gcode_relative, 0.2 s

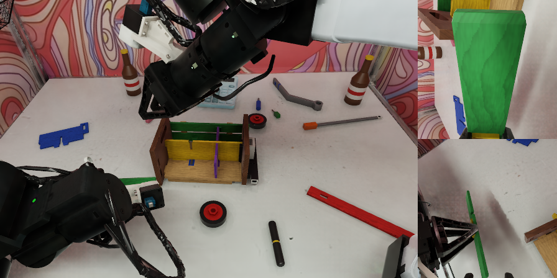R 202 58 254, 20 69 -70, 84 -49 -25, 21. L 169 149 110, 82 -8 -57, -57 -11 -81, 23. Camera -127 -34 495, 74 2 -68, 0 -100 -3

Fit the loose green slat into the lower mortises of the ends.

T1 G91 G1 X0.0 Y0.0 Z0.0 A0.0 B0.0 C0.0 S22.4
T2 G91 G1 X-0.2 Y-10.4 Z4.6 A4.7 B-4.6 C-5.3 S0.0
